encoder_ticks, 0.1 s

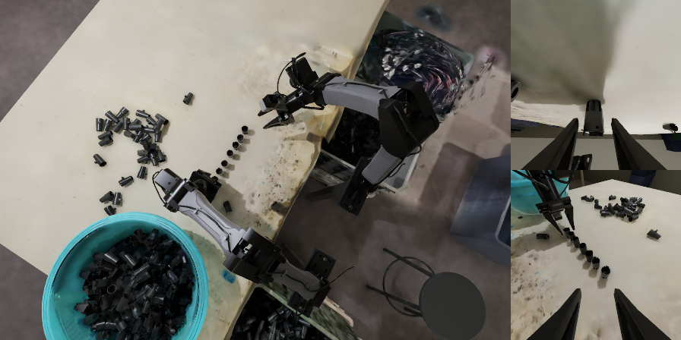R joints -22 105 64 -23 -55 -59, 413 -201 110, 54 67 -51, 78 -63 -1, 46. L joints -6 141 120 -68 29 -94, 469 57 37, -4 -48 -88, 100 -6 -1, 47. Camera 288 80 848, 9 -15 -98, -87 -50 0
1803,3248,2776,1787,1428,1372,46,1978,3652,3417,1279,2383,984,47

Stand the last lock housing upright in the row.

1803,3248,2776,1787,1428,1372,47,1978,3642,3424,1262,2382,984,47
